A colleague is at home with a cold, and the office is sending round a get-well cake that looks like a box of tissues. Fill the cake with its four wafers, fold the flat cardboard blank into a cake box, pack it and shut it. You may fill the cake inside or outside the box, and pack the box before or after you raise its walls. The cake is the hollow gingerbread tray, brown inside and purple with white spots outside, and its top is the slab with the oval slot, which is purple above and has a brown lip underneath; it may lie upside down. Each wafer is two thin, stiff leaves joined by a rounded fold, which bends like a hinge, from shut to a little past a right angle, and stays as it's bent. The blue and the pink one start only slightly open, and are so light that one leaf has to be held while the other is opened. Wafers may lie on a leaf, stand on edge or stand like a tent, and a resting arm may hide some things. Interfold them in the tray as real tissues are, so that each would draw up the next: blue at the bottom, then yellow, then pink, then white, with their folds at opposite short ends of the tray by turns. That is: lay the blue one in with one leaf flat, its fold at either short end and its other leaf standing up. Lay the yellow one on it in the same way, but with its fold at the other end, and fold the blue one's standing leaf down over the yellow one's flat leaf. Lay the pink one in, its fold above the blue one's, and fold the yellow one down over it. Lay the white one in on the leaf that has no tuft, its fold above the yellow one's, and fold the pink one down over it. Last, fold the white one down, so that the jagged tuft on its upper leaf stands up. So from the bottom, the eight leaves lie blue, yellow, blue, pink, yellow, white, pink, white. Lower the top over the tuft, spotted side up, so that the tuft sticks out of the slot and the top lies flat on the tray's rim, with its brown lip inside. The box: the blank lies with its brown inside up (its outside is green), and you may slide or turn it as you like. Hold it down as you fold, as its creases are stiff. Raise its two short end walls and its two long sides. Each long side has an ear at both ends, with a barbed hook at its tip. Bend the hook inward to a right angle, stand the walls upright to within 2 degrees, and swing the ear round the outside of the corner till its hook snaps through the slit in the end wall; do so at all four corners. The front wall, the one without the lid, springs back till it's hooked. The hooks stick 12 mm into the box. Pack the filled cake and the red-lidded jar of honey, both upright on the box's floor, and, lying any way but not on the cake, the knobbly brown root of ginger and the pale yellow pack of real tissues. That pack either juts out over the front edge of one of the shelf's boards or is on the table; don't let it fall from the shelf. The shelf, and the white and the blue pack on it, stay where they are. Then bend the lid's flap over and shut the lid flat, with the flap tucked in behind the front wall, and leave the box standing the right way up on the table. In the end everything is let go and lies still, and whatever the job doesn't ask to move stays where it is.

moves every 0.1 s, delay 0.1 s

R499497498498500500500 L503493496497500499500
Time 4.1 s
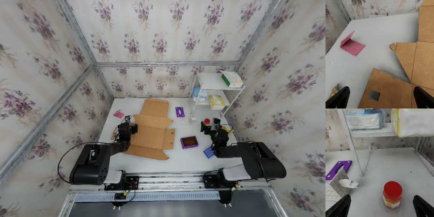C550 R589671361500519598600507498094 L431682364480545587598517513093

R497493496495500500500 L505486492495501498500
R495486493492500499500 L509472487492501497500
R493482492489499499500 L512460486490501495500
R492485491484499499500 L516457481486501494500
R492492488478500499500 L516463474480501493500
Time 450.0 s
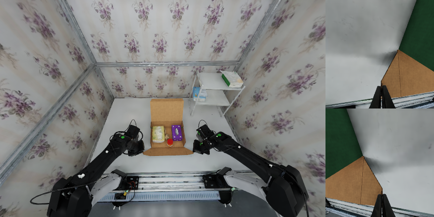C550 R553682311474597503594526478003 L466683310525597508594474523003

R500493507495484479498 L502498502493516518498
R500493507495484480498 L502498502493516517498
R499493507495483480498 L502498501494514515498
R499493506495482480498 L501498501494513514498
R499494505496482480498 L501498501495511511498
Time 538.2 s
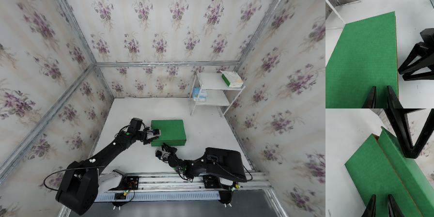C550 R501682320452526583551431551019 L493667330578559521509523403016

R510489482 L494508498489498519500
R510490483 L492512496487498521500
R508494486 L490514494487498522500
R506496489 L490514494486498522500
R504499492 L489514493486499522500
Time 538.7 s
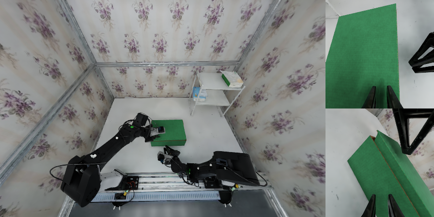C550 R504678315452525584552432551019 L494666330565574517505517402016

R503500494 L489514493486499522500
R501499495 L489514493487498522500
R500499495498498501500 L489513492487498522500
R500498495498498501500 L489512492487498522500
R499498495498497501500 L488511493487497521500
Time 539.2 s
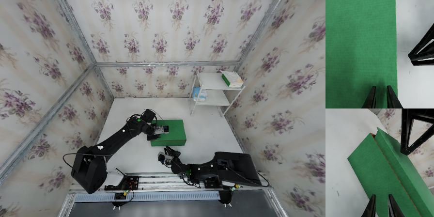C550 R505678315453526584552431550019 L495668330550586510501510401016

R499498495498497502500 L487511492488497519500
R498498495499497502500 L486511492488497517500
R498498495499497502500 L487513492490497513500
R498498495499497502500 L488515493492497509500
R498498495499497502500 L489517493493498507500
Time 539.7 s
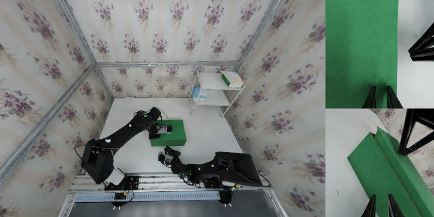C550 R505678315453526584552431550019 L494669330537593505501505400016

R498498495499497502500 L490519493493498506500
R498497496499497502500 L490518493493498506500
R497496497499498502500 L492518494494498505500
R497496498499498502500 L492521494494498505500
R497498498 L491521494494498505500
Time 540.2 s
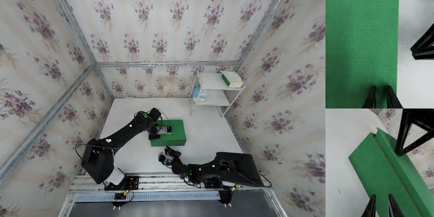C550 R505678314452526584552431551019 L494671329536593504501504400016

R497499498 L491520494494498506500
R497499498 L491520493494498506500
R497499498 L491518493494498506500
R497499498 L491517493494499506500
R497499498 L491515494493499506500
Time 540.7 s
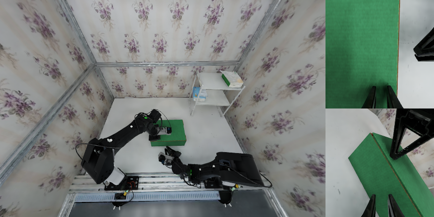C550 R505678314452526584552431551019 L494673329536593505502504400016

R497499498 L491515494493499505500
R498499498 L491515493493499505500
R498500499 L491515493493499505500
L491515493493499505500
L491515493493499505500
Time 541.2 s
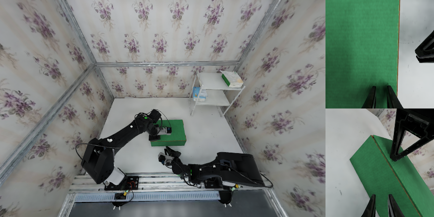C550 R504678314451526583552432552019 L494673329536593505502504400016

L491515494493499505500
L492515493493499505500
L493513493494499505500
L493513493494499505500
L493513494494499505500
L492513494495499505500
L493513495495499505500
L492513495495499505500
L492513494494499505500
L492513494494499505500
L492513494494499505500
L493513494495499505500
L492503495495499505514
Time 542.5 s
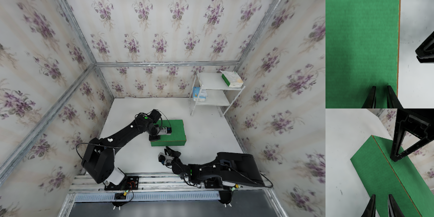C550 R504678314450526583551432552019 L494673329535593504502504400016

L490493495495499505514
L488483496495499505508
L489473498497499504500
L482467498498499502500
L473467496
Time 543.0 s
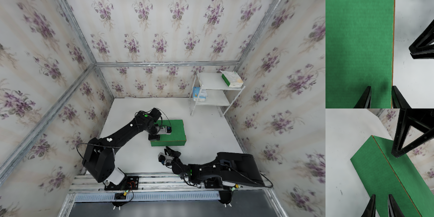C550 R504678314450526583552432552019 L493670328533594501502500400030

L461470492
L456468489
L458469488
L462471488500503500500
L471475487500504500500
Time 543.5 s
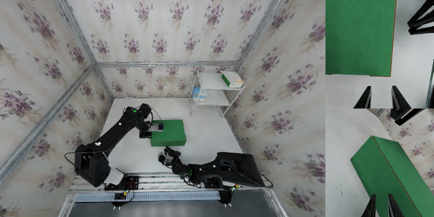C550 R504678314450526583552432552019 L478662328530595501506499400030

L477478488500504499500
L484481489500504499500
L488483491500503498500
L494484493500503498500
L497486494501502498500
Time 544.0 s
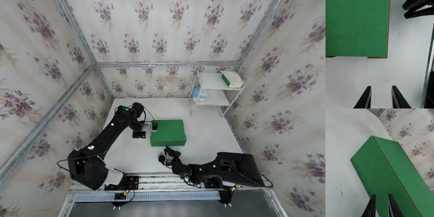C550 R504678314450526583552432552019 L470659326529596499504498400030

L499486495501502497500
L499486495501501497500
L499486495501501497500
L499486495
L500486495
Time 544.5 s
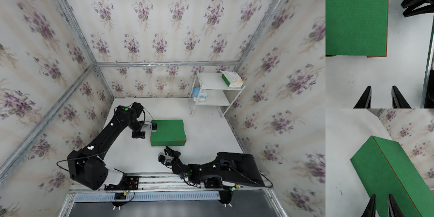C550 R504678314450526583552432552019 L470659326529596499503498400030

L500487495
L500486495
L500487495
L500487495
L500487495
L500487495
L500487495
L500488496
L500492498
L500497498
hold
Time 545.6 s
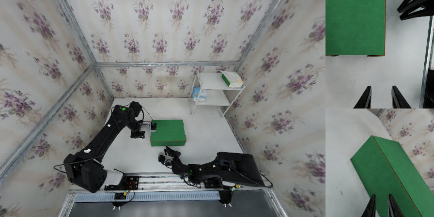C550 R504678314450526583552432552019 L470655325531595500502500400030

hold
hold
hold
hold
hold
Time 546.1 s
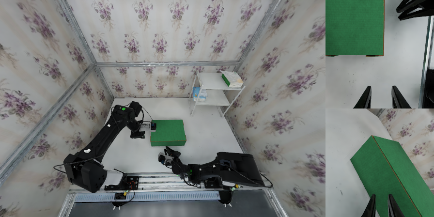C550 R504678314450526583552432552019 L470655325531595500502499400030

hold
hold
hold
hold
hold
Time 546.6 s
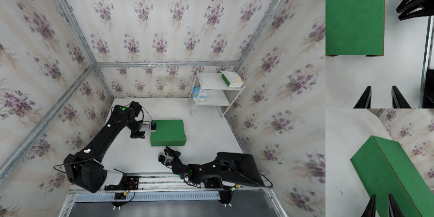C550 R504678314450526583552432552019 L470655325531595500502499400030

hold
hold
hold
hold
hold
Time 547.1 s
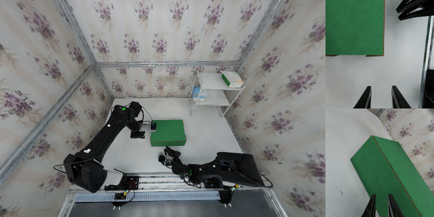C550 R504678314450526583552432552019 L470655325531595500502499400030

done
